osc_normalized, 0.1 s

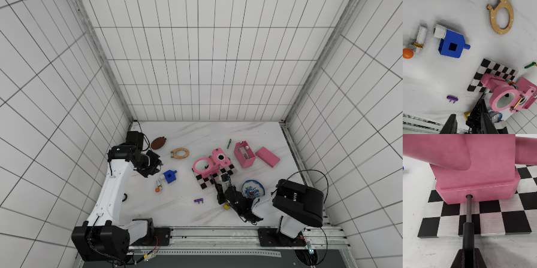R 229 -27 32, 73 48 -49, 45 -87 -19, 11. L 248 254 211, 31 -34 -89, 75 -49 44, 25. Camera -119 57 882, 64 1 -76, 0 -100 0

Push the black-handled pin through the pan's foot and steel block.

[0.003, -0.002, -0.001, 0.000, 0.000, 0.000, 1.00, 0.000, 0.000, 0.000, 0.000, 0.000, 0.000, 0.44]
